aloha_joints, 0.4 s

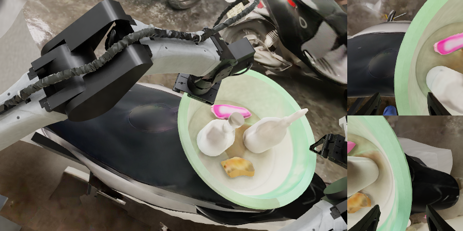R joints -40 143 128 -61 -13 -39, 437 -550 1034, 32 2 -95, 1 -100 -1, 67. L joints -42 145 124 -49 -7 -42, 440 -134 1006, 34 -13 -93, 0 -99 14, 64. Camera -2 1 1570, 52 -16 -84, 29 -89 35
[-0.734, 2.536, 2.169, -0.852, -0.125, -0.734, 0.69, -0.701, 2.498, 2.226, -1.059, -0.220, -0.677, 0.71]

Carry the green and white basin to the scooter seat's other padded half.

[-0.741, 2.551, 2.150, -0.834, -0.135, -0.748, 0.68, -0.703, 2.512, 2.199, -1.028, -0.246, -0.682, 0.70]
